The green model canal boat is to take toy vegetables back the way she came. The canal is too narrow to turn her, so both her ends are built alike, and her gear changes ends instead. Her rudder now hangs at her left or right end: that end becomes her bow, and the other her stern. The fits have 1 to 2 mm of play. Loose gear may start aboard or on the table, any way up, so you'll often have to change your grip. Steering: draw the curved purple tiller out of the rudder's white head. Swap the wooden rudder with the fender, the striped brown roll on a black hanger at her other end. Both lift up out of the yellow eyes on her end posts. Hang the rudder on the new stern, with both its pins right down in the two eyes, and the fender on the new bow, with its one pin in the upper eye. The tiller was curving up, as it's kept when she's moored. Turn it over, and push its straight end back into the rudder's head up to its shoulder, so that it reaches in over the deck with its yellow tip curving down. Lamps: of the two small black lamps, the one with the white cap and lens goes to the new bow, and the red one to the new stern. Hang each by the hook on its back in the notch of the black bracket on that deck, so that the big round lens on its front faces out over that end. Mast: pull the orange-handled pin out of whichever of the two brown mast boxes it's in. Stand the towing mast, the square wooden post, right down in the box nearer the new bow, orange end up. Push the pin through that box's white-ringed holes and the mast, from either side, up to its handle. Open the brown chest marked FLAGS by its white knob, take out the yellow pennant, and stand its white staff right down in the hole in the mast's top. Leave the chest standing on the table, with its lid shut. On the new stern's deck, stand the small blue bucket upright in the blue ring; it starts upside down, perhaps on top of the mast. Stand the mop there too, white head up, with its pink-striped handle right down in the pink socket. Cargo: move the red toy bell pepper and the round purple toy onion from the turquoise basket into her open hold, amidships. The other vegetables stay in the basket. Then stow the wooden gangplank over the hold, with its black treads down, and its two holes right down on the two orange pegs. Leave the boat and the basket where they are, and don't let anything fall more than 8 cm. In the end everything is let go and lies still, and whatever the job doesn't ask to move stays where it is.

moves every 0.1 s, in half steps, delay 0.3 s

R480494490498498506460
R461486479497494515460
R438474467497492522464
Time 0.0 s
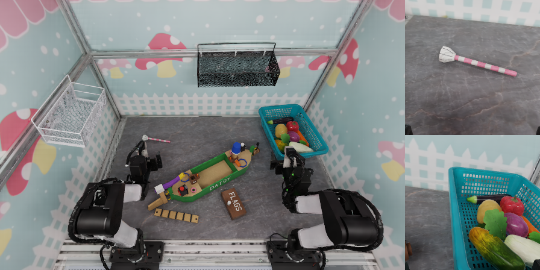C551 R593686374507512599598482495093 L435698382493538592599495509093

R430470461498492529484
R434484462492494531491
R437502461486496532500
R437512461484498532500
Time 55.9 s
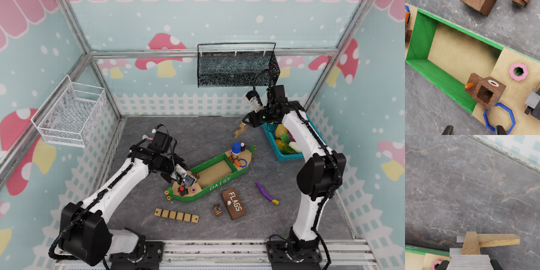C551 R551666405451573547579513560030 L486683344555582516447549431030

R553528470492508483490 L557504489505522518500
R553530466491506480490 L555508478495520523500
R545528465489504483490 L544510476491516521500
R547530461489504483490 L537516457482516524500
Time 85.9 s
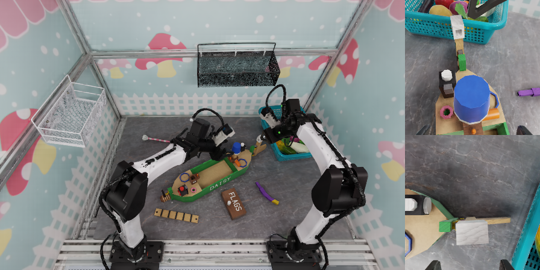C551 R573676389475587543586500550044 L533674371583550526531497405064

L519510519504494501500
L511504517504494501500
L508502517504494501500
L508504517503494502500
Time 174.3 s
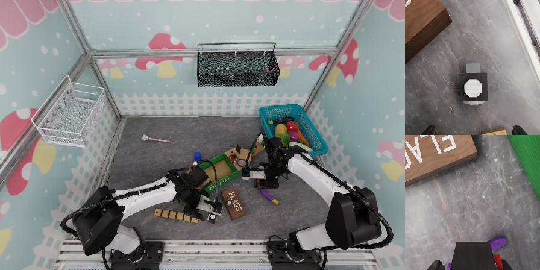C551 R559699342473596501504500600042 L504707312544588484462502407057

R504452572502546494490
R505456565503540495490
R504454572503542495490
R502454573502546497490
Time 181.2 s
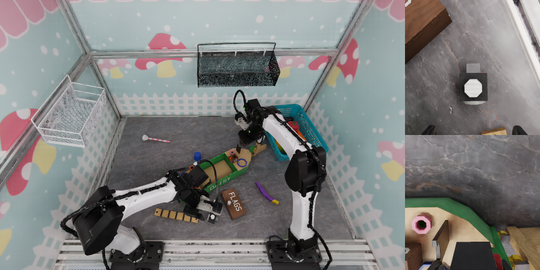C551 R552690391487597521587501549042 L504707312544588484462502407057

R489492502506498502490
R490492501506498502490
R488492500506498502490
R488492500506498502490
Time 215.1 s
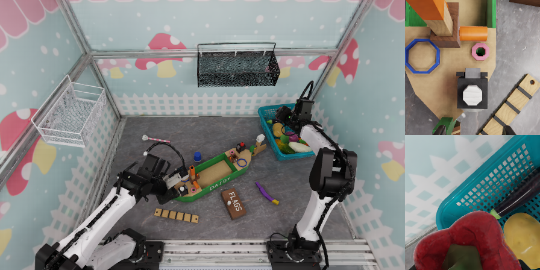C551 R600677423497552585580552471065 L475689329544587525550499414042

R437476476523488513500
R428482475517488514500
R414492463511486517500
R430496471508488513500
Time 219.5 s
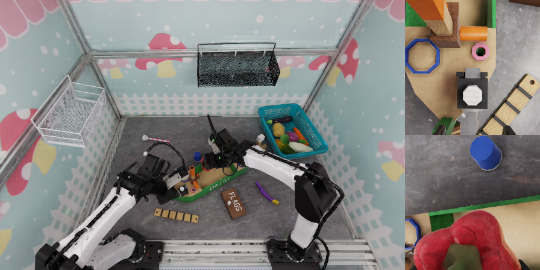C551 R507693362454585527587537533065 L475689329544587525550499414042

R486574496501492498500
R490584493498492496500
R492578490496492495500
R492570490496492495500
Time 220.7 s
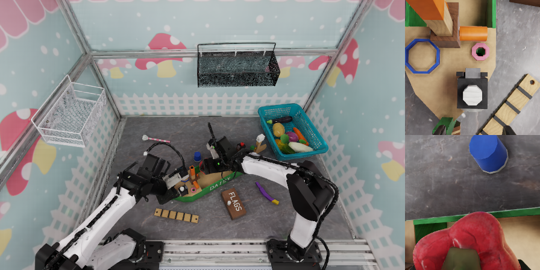C551 R505702363449581529584539537065 L475689329544587525550499414042

R496576495497494493500
R497572498498494492500
R497566501498496492500
R499558502500496493500
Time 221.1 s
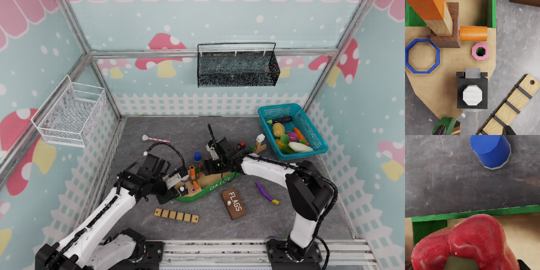C551 R505704362449581527584540537065 L475689329544587525550499414042

R501554503500496493500
R501546506502498494500
R501546506502500494500
R501546506502500494500
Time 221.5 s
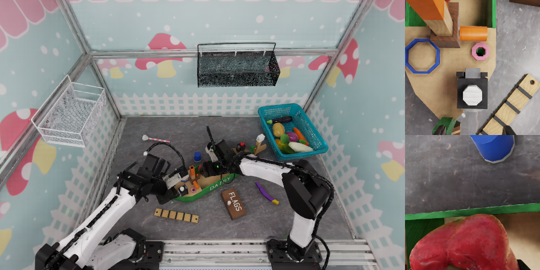C551 R504706361449582526583540538065 L475689329544587525550499414042

R501546506502500494500
R503544507502500494500
R503544507502500494500
R503544507502500494500
R503544507502500494500
R503544507502500494500
R503544507502500494500
R503544507502500494500
R500500500500500500500
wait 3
R504502498495500497500
R509502494488500492500
R514500485480500487500
R520500480470500483500
R520514477462500478500
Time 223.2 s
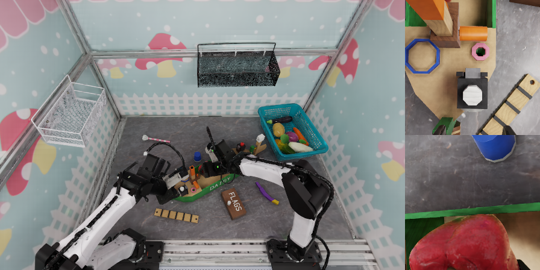C551 R504707361449582525583540538064 L475689329544587525550499414042

R520532473453500474500
R524544470454500472500
R526548467455500473500
R526548467464500479500
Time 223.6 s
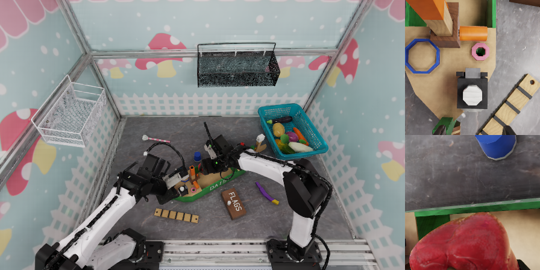C551 R504703361454587517586538535064 L474690329544587525550499414042

R524544470472500484500
R523538472478500490500
R517534478481500492500
R516540479483500494500
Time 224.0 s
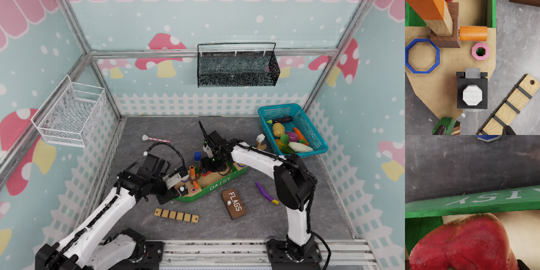C551 R505707359461592506589535530064 L474690329544587525550499414042

R514544478484500492500
R514540478486500493500
R513536480486500493500
R513536480486500493500
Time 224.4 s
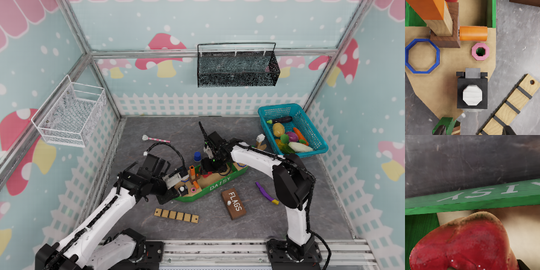C551 R506707359462592505589535530064 L474690329544587525550499414042

R513534480486500493500
R513534480486500493500
R514528483487500494500
R513518484489500495500
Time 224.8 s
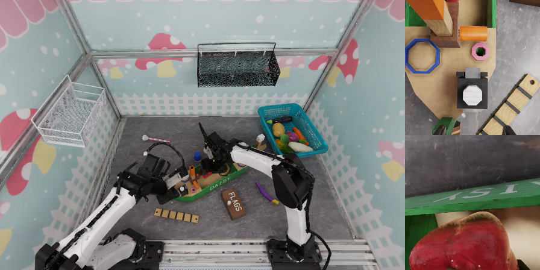C551 R506708359462592504589535529064 L474690329544587525550499414042

R510508488492500497500
R509508489495500497500
R508508491
R508506491
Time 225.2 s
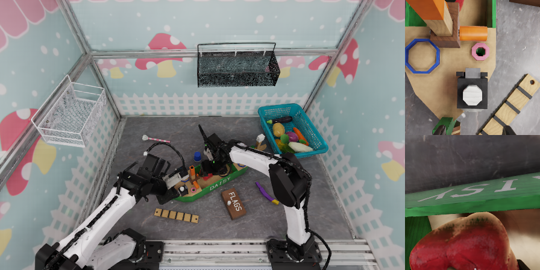C551 R506711358463593501589535528064 L474690329544587525550499414042

R508506491
R507506493
R506506494
R505506496
R505504496
R504504498
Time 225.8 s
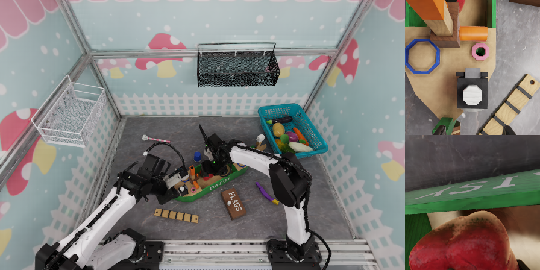C551 R506711357463593500589536528064 L474690329544587525550499414042

R506504499
R506504499
R506504499
R504504498
R504504498
R504504498
R504504498
R504504498
R503502499498500499514
R503502499500500500510
R498498503
R489492510
R490492508
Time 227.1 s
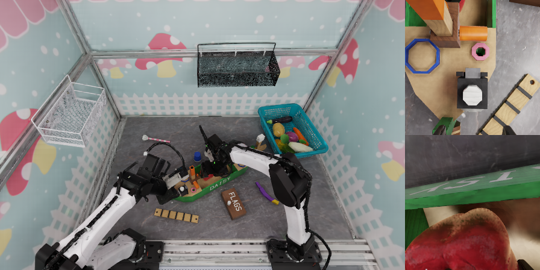C551 R508712356464593499590535527072 L474690329544587525550499414042

R492492509
R493482510
R498472511504500505500
R501462510504500505500
R503454509504500505500
R507442512506500506500
R510432511506500506500
R517410514507502504500
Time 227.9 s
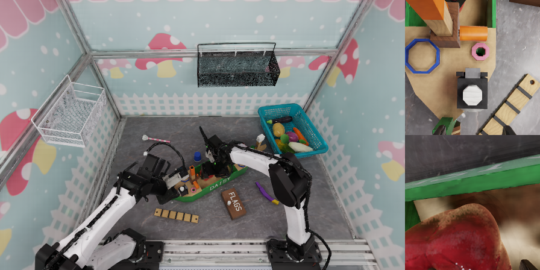C551 R508713356466594498590534527074 L474690329544587525550499414042

R523392520508502505500
R539368532514506504500
R550350544518510502500
R563338550522514500500
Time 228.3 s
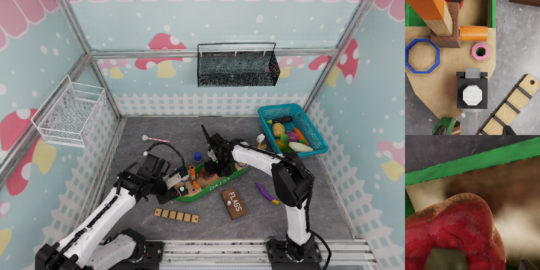C551 R512710355468595496592532524074 L474690329544587525550499414042

R570334550521514497500
R582342546518516495500
R590350545517516492500
R592386538515516491500
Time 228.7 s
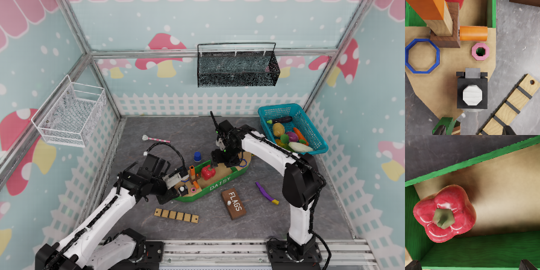C551 R522691362471596502594529517074 L474690329544587525550499414042

R591424533514516490500
R585452531512514489500
R559458527513510492500
R557454537518510495500
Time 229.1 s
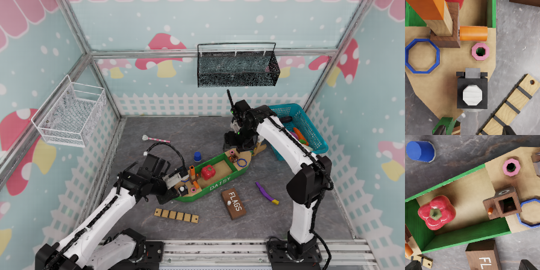C551 R534675369475596510597524509074 L474690329544587525550499414042

R562458545520512494500
R572462551522514493500
R558462547520510494500
R558460550523510494500
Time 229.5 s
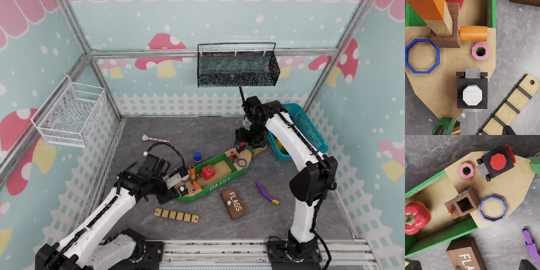C551 R546674372482598510598518500074 L474690329544587525550499414042

R560462554522512493500
R572466559522514493500
R557468552520512494500
R562472552520512491500
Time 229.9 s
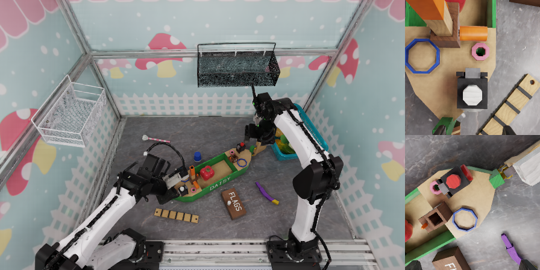C551 R558672377488598515599513492074 L474690329544587525550499414042

R562470555521512490500
R571468563522514488500
R559470553520510491500
R565468554519512489500
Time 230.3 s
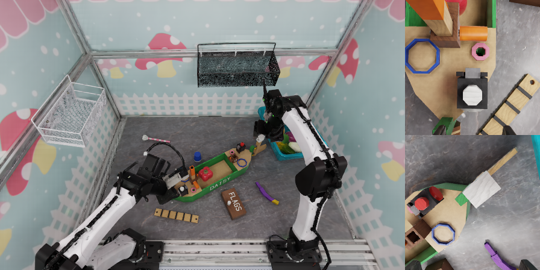C551 R569672382494598519598509483074 L474690329544587525550499414042

R568468554519512489500
R578466560522516488500
R564470549518512490500
R567474548519514489500
